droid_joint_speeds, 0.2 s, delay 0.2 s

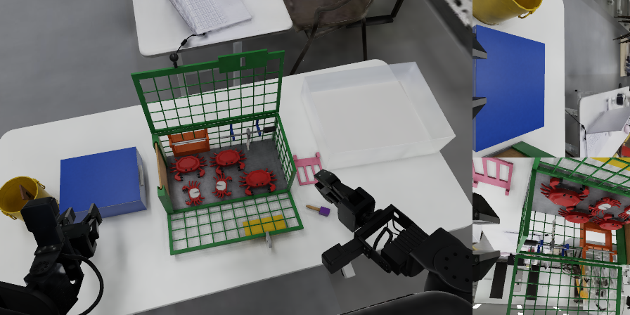R joints 10 -61 41 -124 49 30 -3, 417 -202 149, 90 33 -29, 25 15 96, 29. L joints 12 52 -7 -117 62 31 27, 476 322 137, 82 -5 -57, -5 -100 1, 41. Camera 153 62 863, 46 -11 -88, -24 -97 0

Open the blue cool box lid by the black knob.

[0.00, 0.00, 0.00, 0.00, 0.00, 0.00, 0.00, 0.73, 0.07, -0.06, 0.00, 0.29, -0.16, -0.31, -0.26, 0.61]
